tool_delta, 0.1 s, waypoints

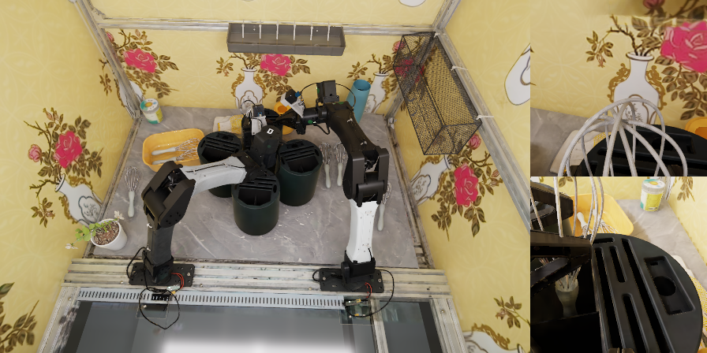R 56 718 683, -91 38 17, 17 -4 98, 1. L -31 686 655, -22 9 97, 98 2 22, 47. Camera 941, 1 85 53, 100 -1 0

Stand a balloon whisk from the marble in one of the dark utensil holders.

R471495508499490508499 L483497496502502496513
